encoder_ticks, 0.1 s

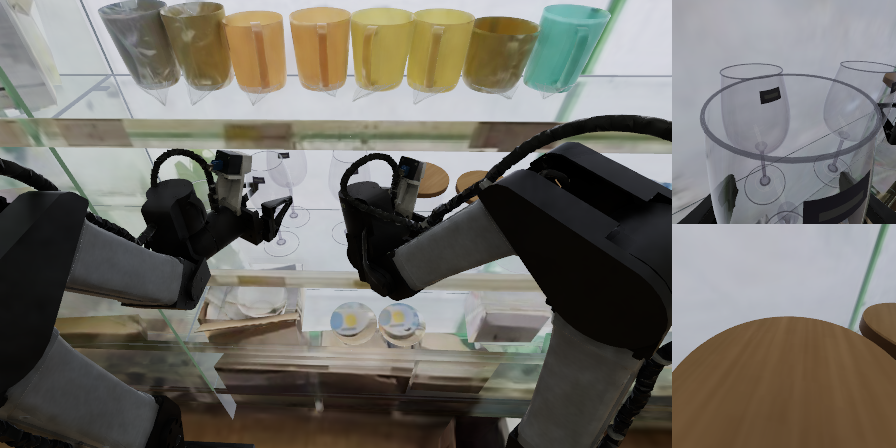R joints 38 102 43 39 68 19, 397 -121 107, 84 -52 -13, -52 -85 0, 88. L joints 0 85 23 56 31 2, 382 140 128, 85 -52 -10, -52 -85 3, 77. Camera -88 0 513, 72 4 -69, 4 -100 -1
2479,3213,2537,2489,2821,2265,88,2044,3020,2312,2685,2398,2068,77

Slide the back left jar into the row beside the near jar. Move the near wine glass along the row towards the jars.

2496,3203,2575,2382,2881,2338,76,2085,3018,2326,2676,2491,2094,66
